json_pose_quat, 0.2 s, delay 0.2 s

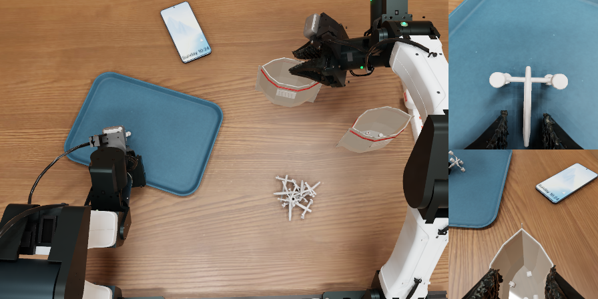R 463 -119 150, 21 81 -55, 96 -27 -2, 28. L 330 252 16, 76 9 -64, 12 -99 0, 24. Camera 30 40 900, 32 -1 -95, -3 -100 0
{"right": {"position": [0.463, -0.119, 0.150], "rotation": [0.295, -0.704, -0.529, -0.371], "gripper": 0.028}, "left": {"position": [0.330, 0.252, 0.016], "rotation": [0.026, -0.904, -0.052, -0.423], "gripper": 0.024}}

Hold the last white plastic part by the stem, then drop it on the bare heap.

{"left": {"position": [0.337, 0.252, 0.016], "rotation": [0.026, -0.903, -0.049, -0.426]}}
